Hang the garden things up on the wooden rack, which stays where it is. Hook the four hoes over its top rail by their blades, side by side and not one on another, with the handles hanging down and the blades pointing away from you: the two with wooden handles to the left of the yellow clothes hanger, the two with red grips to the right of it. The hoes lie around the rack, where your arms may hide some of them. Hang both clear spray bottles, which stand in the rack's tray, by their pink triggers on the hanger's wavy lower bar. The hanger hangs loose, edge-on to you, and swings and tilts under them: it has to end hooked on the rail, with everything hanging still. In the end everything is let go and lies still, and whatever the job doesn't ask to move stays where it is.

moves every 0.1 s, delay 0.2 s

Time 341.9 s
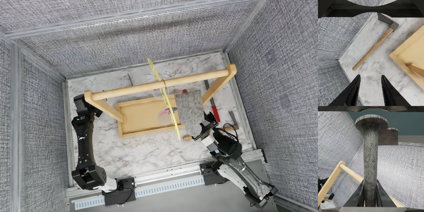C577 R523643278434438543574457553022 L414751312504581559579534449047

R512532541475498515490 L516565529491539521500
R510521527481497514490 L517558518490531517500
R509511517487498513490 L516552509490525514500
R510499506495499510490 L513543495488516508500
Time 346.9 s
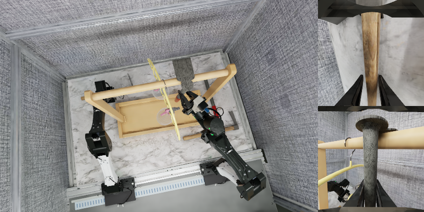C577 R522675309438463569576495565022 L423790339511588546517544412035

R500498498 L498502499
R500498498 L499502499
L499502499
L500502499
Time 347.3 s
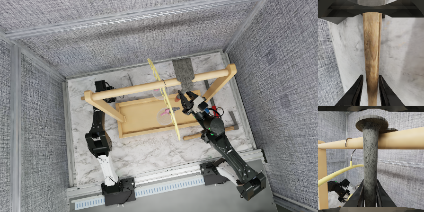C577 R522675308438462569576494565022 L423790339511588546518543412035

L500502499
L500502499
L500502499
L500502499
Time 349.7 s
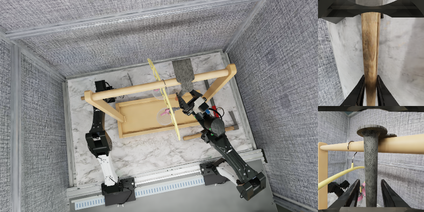C577 R523674308438460567575493565047 L423790339511589545519543411025

R504547500485499492500 L499466507506500501490
R515549495484503492500 L499456505505499498490
R524551493484506492500 L499447502504497496490
R541547495483514493500 L496429498506491491490
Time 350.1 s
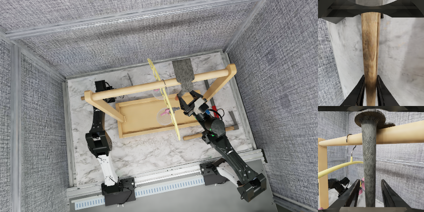C577 R525679307438463569576493565047 L423790339511589544519542411025

R553541500482521493500 L494414496509486487490
R563531504482527494500 L489391493513479484490
R566526507482529495500 L484367493519474483490
R567535511479531496500 L484352494525472482490
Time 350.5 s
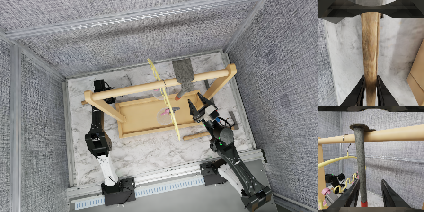C577 R536681302444466576582495558047 L424788334514591538527533410025

R567542514476532496500 L487351492529471481490
R566551518472532496500 L491360487529472480490
R566556519470532496500 L493369482528473479490
R561561520467530495500 L493372478529475479490
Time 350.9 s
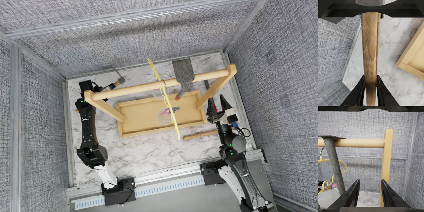C577 R559678302470467590595499531047 L419759330515585551556536425025

R557565518466528495500 L493370475531476479490
R543572521463520493500 L494367470533477479490
R532580524460514493500 L497364467535478480490
R522585525458508494500 L502365462537481481490
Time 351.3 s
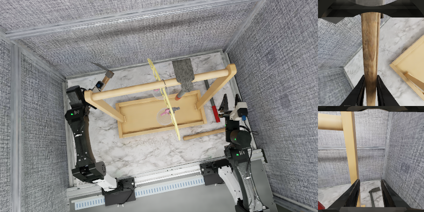C577 R581687308503487599600500497047 L416731320512573567583530453025

R517587522457504495500 L505366459539483482490
R516586517458503496500 L509369454540486483490
R516584513459502497500 L511369452542489485490
R513584508459500498500 L515370447543492486490
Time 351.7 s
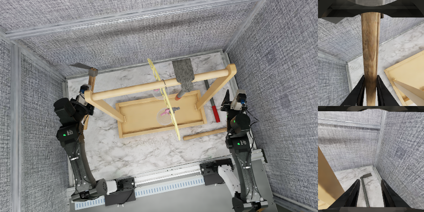C577 R589705317515517597599491487047 L416706309507556583596519479025

R512584505459499499500 L519370443544495488490
R506583501458496501500 L526372438545499490490
R500583499458494502500 L531373433547502492490
R493582495458491503500 L541379429547509495490
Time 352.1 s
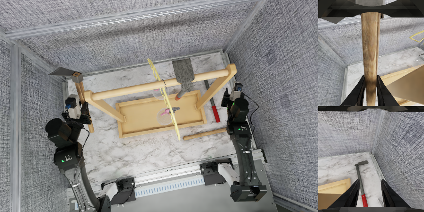C577 R595723325518545587598485488047 L420682295505533594600506493025

R488582492459490503500 L551382426548514499490
R485581488459489504500 L567401437545526503490
R484579485460488505500 L580418448542535507490
R484578482460488506500 L585443466538540511490
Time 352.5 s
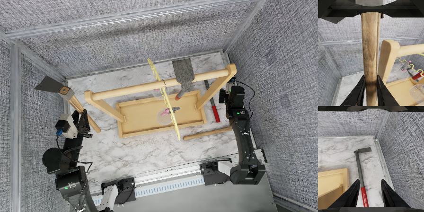C577 R594743330513569571599483499047 L431661281512504599599498488025

R484576480461488507500 L584461478536540514490
R485572478463490508500 L579473484537537514490
R485568476465490508500 L573477487539533514490
R486557474469492507500 L566481490540526509490
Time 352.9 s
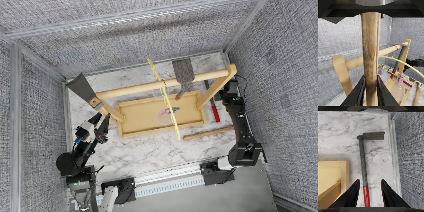C577 R591760334505585553598487513047 L453656279547489588588504454025

R487549473472493505500 L561482492540522505490
R491536474478496503500 L547485499533513498490
R495527476482499502500 L534486507526506493490
R496520474484500502500 L519483506519500491490
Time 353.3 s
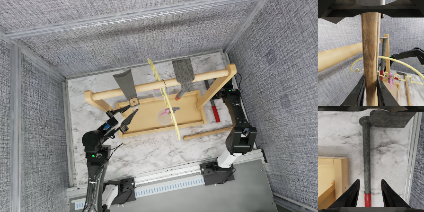C577 R588776336497594535597494523047 L481670289577484561563517424025

R495517474485500502500 L510478504515497490490
R495517472485500502500 L502468496515496491490
R495518472485500502500 L498461491517496492490
R495517472485500502500 L495456486518496493490
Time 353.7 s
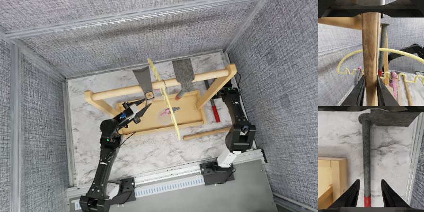C577 R588777336497594534597495523047 L491683297581483556559513420025

R495518472485500502500 L494455484518496494490
R496516472485500501500 L493456484518496495490
R496513475487500501500 L493456484518496495490
R498508479490500501500 L493456484518496495490
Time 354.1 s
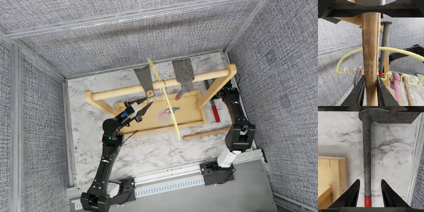C577 R588779335497595531597496524047 L492683299580482557559512420025

R499504485493500501500 L493456484518496495490
R499502489495500500500 L494458484517497495490
R499501493497500500500 L495462484515498496490
R500501497 L495467484512499497490
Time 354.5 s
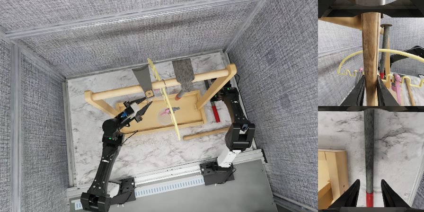C577 R588781331496597523597498524047 L491681299579479558561514422025

L496474487510500498490
L498484492506500499490
L500493498
L501500502
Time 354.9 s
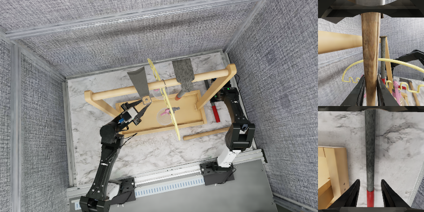C577 R588782329496598521597499524047 L490673295578471556562521425025

L501502503
L500503503
L501505503
L501506503
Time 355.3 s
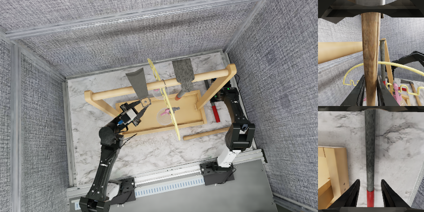C577 R588782329496598521597499524047 L490671294577469555562523425025

L501506503
L500505503
L501504502
L500503502
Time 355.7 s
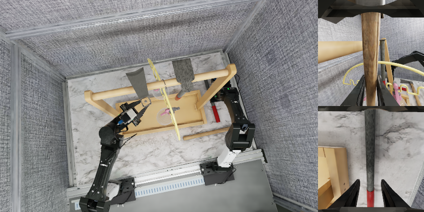C577 R588782329496598521597499524047 L490671294577469555562522425025

L500502502
L500502502
L500502502
L500502501
R500510504 L500512506497502501490
R499519508502500500500 L501522510495504502490
R499526508 L501528513494504502490
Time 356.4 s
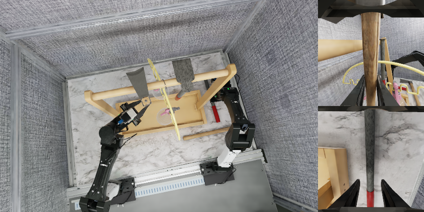C577 R588782330496598522597499524047 L490672294578470556562521425025

R499528505 L499529513494504502490
R499521505 L497522509497502501490
R498515505 L497516505
R498511505 L498513502
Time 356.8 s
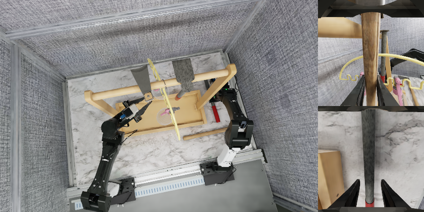C577 R588789331496597522597499523047 L491679299580475555560518422025

R498510503500500500500 L498513502
R498508499498499500500 L498512502498500500490
R498506496497499500500 L497512502
R498503496 L497510501
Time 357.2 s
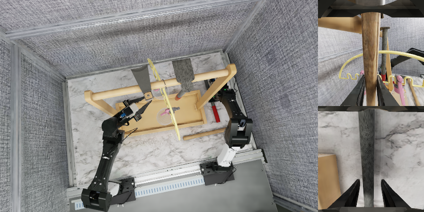C577 R588792332496597523597498523047 L491681300580475554559519421025

R498502497 L497510501
R498502497 L497510501
R498502497 L497510501
R498502497 L498508501
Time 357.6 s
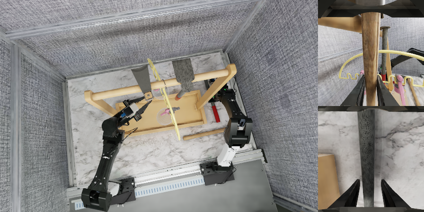C577 R588792332496597523597499523047 L491681300580475554559518421025

R498502497 L499503500
R498501498
hold
hold
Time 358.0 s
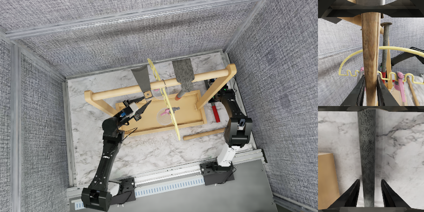C577 R588793331496598521597499523047 L490684300580477555559517421025

hold
hold
hold
hold
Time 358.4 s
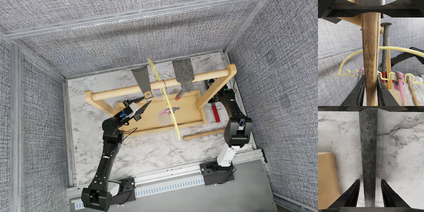C577 R587793331496598521597499524047 L490684300580476555559517421025

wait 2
R501499501500500500460 L501510503496500501524
R501499501500500500460 L502520505492501502524
R501500500500500500474 L502523506491501502521
R501500500500500499479 L503529508488501502500
R501500500500500499479 L501527504489502502500
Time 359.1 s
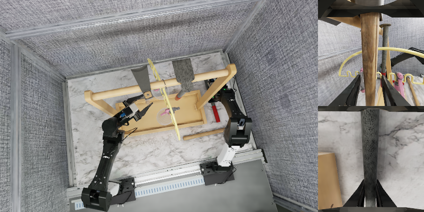C577 R587793331496598521597499524022 L490683300580476555559517421047

R501500500500500500479 L498524501490503502500
R501487502501500499490 L495522497491503502500
R502473503503501499490 L492519493492504501500
R505461502503502498490 L487520486492503501500
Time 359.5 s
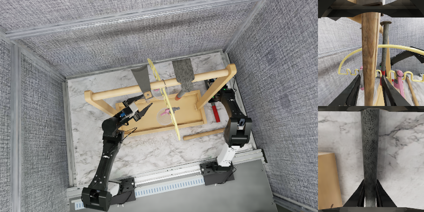C577 R587793331496598521597499524022 L490685300580477555559516421047

R507450500503504497490 L481519481491503500500
R512430499508507496490 L488517472487502499500
R517413498512509494490 L498515465484502497500
R519398493518512493490 L509511459483504496500
